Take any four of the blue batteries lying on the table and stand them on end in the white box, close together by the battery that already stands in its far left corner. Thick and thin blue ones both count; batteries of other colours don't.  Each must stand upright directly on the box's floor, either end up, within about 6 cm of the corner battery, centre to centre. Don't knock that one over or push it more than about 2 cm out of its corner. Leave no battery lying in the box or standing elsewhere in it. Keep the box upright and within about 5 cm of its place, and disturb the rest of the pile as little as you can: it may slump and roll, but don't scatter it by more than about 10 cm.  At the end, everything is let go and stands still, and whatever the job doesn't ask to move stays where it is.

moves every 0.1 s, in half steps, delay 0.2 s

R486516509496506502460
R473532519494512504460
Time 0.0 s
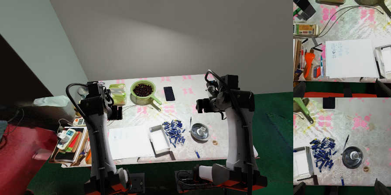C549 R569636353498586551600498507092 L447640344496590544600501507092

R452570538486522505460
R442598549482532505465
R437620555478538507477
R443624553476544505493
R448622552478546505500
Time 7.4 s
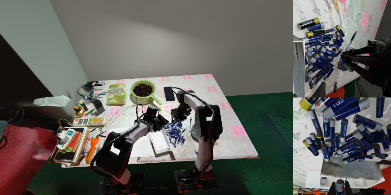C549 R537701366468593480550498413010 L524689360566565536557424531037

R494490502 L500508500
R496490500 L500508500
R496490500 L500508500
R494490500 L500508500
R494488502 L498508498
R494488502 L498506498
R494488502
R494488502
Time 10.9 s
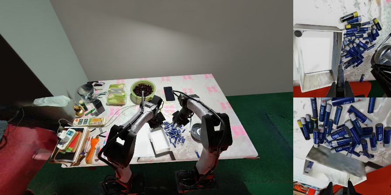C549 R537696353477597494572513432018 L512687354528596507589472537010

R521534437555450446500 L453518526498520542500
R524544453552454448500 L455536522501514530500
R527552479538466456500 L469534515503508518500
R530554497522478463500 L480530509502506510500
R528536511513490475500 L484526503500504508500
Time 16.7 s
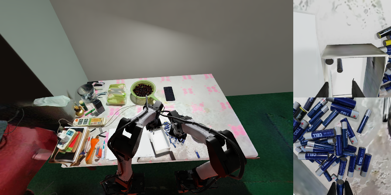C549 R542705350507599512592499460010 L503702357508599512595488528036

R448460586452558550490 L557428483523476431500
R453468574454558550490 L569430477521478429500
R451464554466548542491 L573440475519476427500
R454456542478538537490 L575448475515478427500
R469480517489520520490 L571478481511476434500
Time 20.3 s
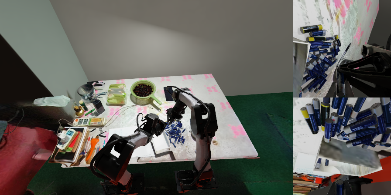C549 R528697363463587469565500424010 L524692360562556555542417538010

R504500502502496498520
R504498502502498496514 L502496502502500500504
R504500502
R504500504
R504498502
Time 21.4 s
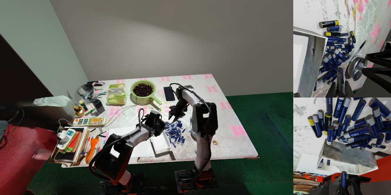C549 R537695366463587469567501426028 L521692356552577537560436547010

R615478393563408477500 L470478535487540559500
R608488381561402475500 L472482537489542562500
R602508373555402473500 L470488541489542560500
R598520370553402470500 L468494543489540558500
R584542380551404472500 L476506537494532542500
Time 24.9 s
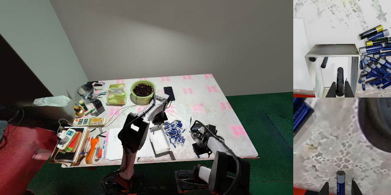C549 R572719325495599515597501526028 L511701362501600501596498527010

R496512500 L498554494
R500504500 L498542496
R502502500 L500534496
R502500502 L500522496
L500514496
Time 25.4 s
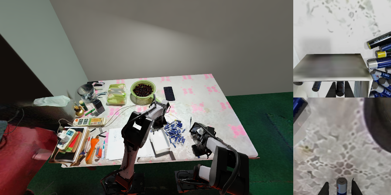C549 R572722325495599515597501526028 L511712361501600500596499527010

L500506498
hold
hold
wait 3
R502498502500500500479 L500500500500500500514
R504500504500500500479 L500500500500500500514
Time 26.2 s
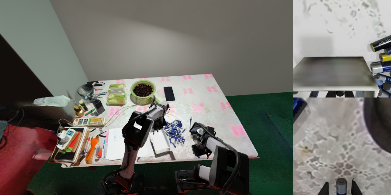C549 R572722325495599515597501526028 L511714361501600500596499527010

R504500502500500500492 L500500502500500500509
R502500500500500500495
R505472512504500498494 L500476502506500496500
R511444525510500496494 L502452504512500495500
R507408530506512496490 L500430502516500491500
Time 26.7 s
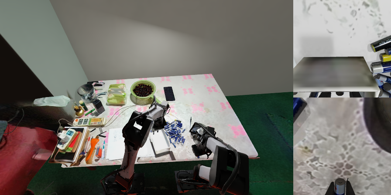C549 R572722325495599514597502526014 L511714361501600500596500526023

R502384536502524498490 L502406506523500487500
R473396557486546503490 L506402506523492473517
R446414580476562505490 L508412502522484463517
R421440598468576509490 L518416491523476445509
R407456606467586511490 L525414483525466431500
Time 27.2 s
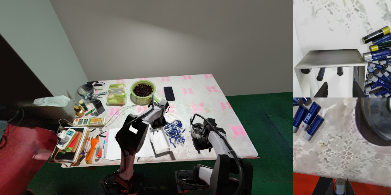C549 R567704331493600506599506514014 L511703361509599511596489526039

R403470610468590509490 L537410470524464421500
R397478609467592511490 L548410460522464417500
R397484607465590510490 L556428463516464421500
R395488605463588510490 L560444469512466422500
R408492590466584508490 L547486482501472444500
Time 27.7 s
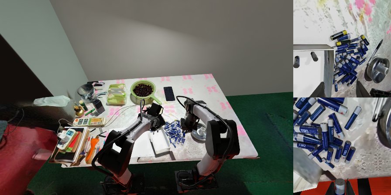C549 R549699352486598485594508466014 L517689359546579542573440534040

R418494574468580509490 L528524493490476463500
R436486551474566509490 L516524503487484479500
R446478540482552509490 L512516505489492487500
R475494515488530503490 L508500500494496492500
R502516498492512498490 L506494498498498494500
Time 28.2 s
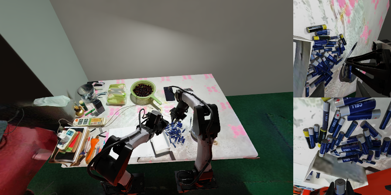C549 R535699367472593475570502428014 L524692359556566550552425541040

R508520492492504496490 L504492498498498494500
R508518490492500496490 L504494498
R504512494496500496490 L504492498
R504510498 L504492496
R504508496 L504492496
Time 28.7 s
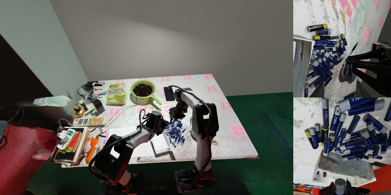C549 R535699366471592474566499425014 L524692359556566550551424541040

R504506498 L504492498
R504506498 L504492498
R504506498 L506492498
R504506498 L504492498
R506506498 L504492498
R504506498 L504492498
R504506498 L504492498
R504506498 L504492498
R502506498 L504492498
R502506498 L502492498
R502506498 L502494498
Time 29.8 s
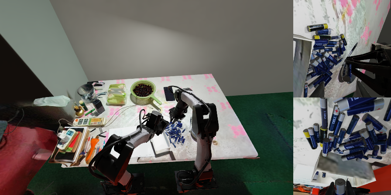C549 R535700366471592473566499425014 L524692359556565550550424542040

R504506498 L502494498
R504506498 L502494498
R502506498 L504492498
R502504498 L504492498
R502504498 L502492498
R502504498 L502492498
R502504500 L504492498
R502504498 L504492498
R502504500 L502492498
R502504500 L504492498
R502504500 L502492500
L502492498
L502492498
L502492500
L504492498
L504492498
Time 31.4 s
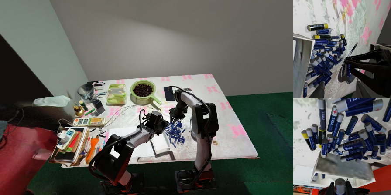C549 R535700366472592473566498425014 L524692359556566550550424543040

L502492498
R486496493496500506490 L502494500
R473492485494498510490 L500498502
R465488482491498514490 L502496502
R457484478491498518490 L502496500
R457482478491498518490 L502498498
R463482478491498518490 L500502496498500500500
R469482479491498516490 L502502496498500500486
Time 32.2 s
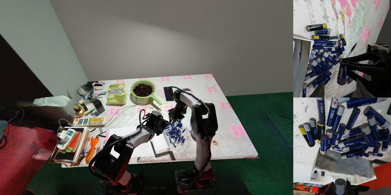C549 R532700364469590470567498426014 L524692359557565551549424542040

R471484481491498516490 L500502496498500500486
R484490491498498510490 L500500500500500500475
R498498504502498504490 L500498500500500500482
R500498504 L500498500500500500492
R500498504 L502496502500500500495
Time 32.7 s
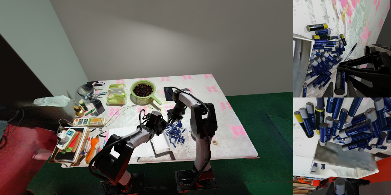C549 R530699362465588467566498425014 L524692359556565550549424543014

R498498504502498502514 L502496502
R498498504502498502514 L502496502
R498498502502498502511 L502496502502500500504
R498496504 L502496502
R498496504 L502496502
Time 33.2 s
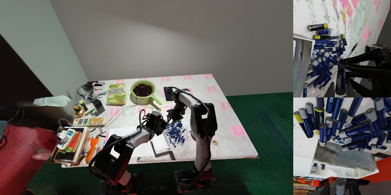C549 R530699362465588467566498425027 L524692359556565550549424543014

R498496504 L502496502
R511486521506498502500 L494480504495508512500
R522474537508498502500 L488464505493516524500
R560470543518496491500 L476440505490528542500
R594474540529494479500 L463424510490538550500
R617498515544490460493 L448440506485544559500
R628510496559486447493 L440458507485548561500
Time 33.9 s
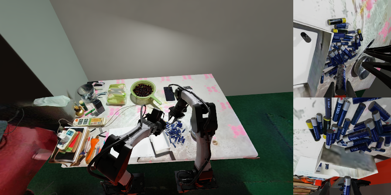C549 R536697367467590470566499425027 L519690352543585529569448550014

R622522470557486437500 L440482509485550561500
R618538461553490434500 L441498511487550561500
R586560468533492445500 L459516518494540548500
R557572471514492459500 L477524523500532534500
R537552486503494474500 L485524517503522520500
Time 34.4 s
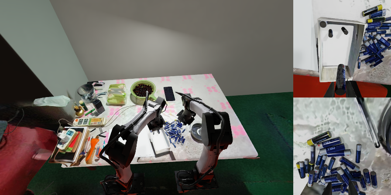C549 R556708366500600508571506430020 L507689348510599500594490534014

R526532491499496484500 L490522510503514512500
R516514495498498490500 L490510506502506508500
R512506495500498494500 L492508504502502506500
R508502494 L492508502
R506500496 L492506500
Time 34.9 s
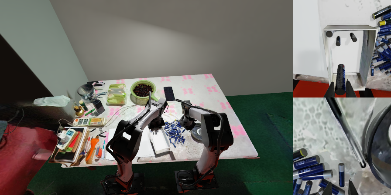C549 R561715365510599510571500430020 L506693350503600500596497527014

R504498496 L492506500
R504498496 L494506502
R504498496 L494506502
R504498496 L494504502
R504498498 L494504502
R504498500 L494504502
R502496500 L494504502
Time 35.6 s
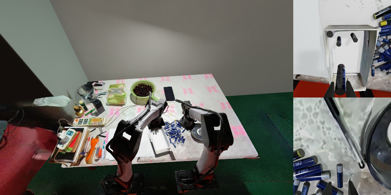C549 R561716364510599509572499430020 L506693350503600500596497527014

L494504502
L494504502
L496504500
R502496500 L498504500
R502496502
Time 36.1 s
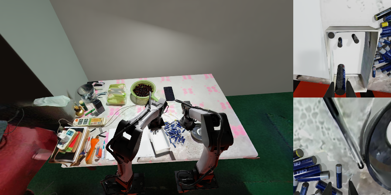C549 R561716364511599509572499431020 L505694350502600501596498527014

R500496502
R500496502
R504510504 L496520500498500500500
R508526504502498500500 L492536502498496500500
R508534502 L492554500
R508538494 L494564498
R506530494 L494560498
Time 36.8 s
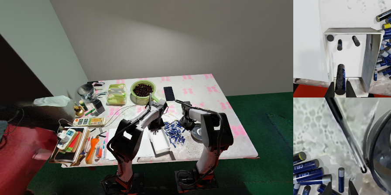C549 R562718365511599513573501432020 L505699350502600501596498527014

R506520496 L492552496
R504512496 L494538498
R504510496 L494530500
R502508496 L496520500
R502508496 L496514500
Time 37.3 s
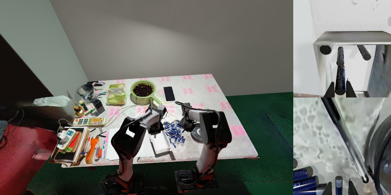C549 R562721365511599512573500432020 L505710350501600500596499527014

R502508496 L498508500
R502508496 L500504500
R502508496
R502506496
R502504498
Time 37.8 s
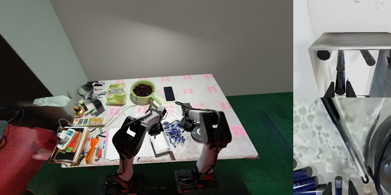C549 R562721365511599511573500432020 L505711350501600500596499527014

hold
hold
R496498506500500500486 L500500500500500500514
R490496510502500500486 L500498500500500500510
R494496508502500500495 L500498500500500500505
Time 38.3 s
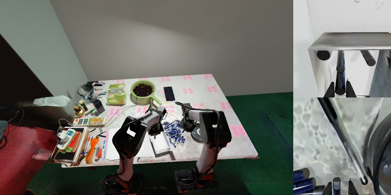C549 R563722364511599510573499432011 L505711350501600500596499527018

R500500504
R499470516506500500500 L500478502506500496500
R497438528510500500500 L502456502512500493500
R489408528505506512490 L500434500519500489500
R480382533503512524490 L502414504525500485500
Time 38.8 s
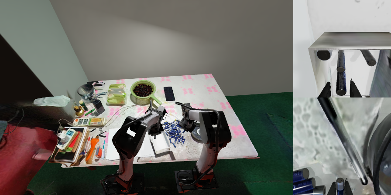C549 R563721364511599509573498432010 L505711349501600500596499527024

R442388531490520540504 L512406509523494471513
R405410526478526551500 L520408511520490459513
R377434522471530559490 L541406520521484437507
R361454516467534561490 L563402525522482421500
R367462512467534561504 L587414524518484415500
